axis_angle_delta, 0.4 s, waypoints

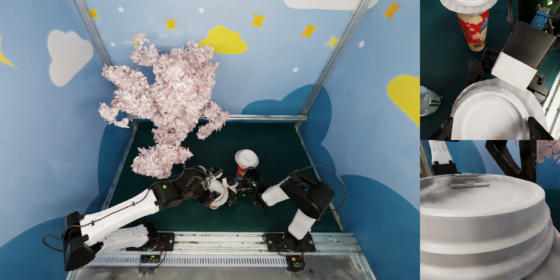R 179 24 129, -11 99 -12, 99 10 -2, 80. L 171 38 203, 38 -62 -69, -82 -57 6, 72. Camera -132 56 888, 64 -1 -77, 0 -100 1

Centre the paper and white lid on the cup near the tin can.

right position: 0.0 0.0 0.0; rotation: 0.04 1.00 0.01 0.1; gripper: 7.7
left position: 0.3 0.0 -0.1; rotation: 0.83 -0.53 0.16 0.8; gripper: 7.1
